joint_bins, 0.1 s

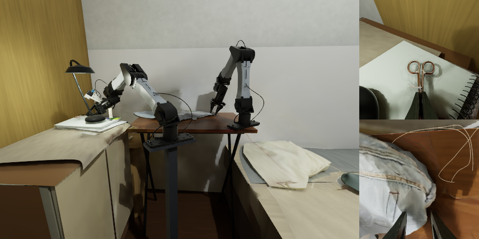R joints -19 98 55 -42 -19 14, 297 -271 21, 17 29 -94, -49 -80 -33, 36. L joints 14 148 121 -39 -60 -62, 502 507 56, -1 89 -46, 100 1 -1, 6. Camera -584 529 262, 84 -49 -24, -51 -86 0

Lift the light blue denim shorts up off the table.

128 128 128 128 128 128 99 128 128 128 128 128 128 0
